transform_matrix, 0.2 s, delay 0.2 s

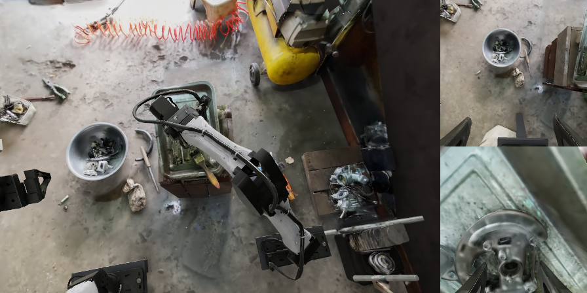R 448 -31 392, 40 -15 -90, -64 -75 -16, 53. L 275 338 643, 48 1 -88, 0 -100 -1, 92. Camera 109 -66 1156, 31 -6 -95, -18 -98 0
right matrix: 0.657 -0.639 0.400 0.448 -0.642 -0.752 -0.148 -0.031 0.395 -0.159 -0.905 0.392; gripper: 0.053
left matrix: 0.877 0.003 0.481 0.275 -0.003 -1.000 0.011 0.338 0.481 -0.011 -0.877 0.643; gripper: 0.092

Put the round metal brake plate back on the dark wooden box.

right matrix: 0.661 -0.642 0.390 0.446 -0.638 -0.753 -0.158 -0.032 0.395 -0.145 -0.907 0.385; gripper: 0.054
left matrix: 0.876 0.003 0.482 0.275 -0.002 -1.000 0.010 0.338 0.482 -0.010 -0.876 0.643
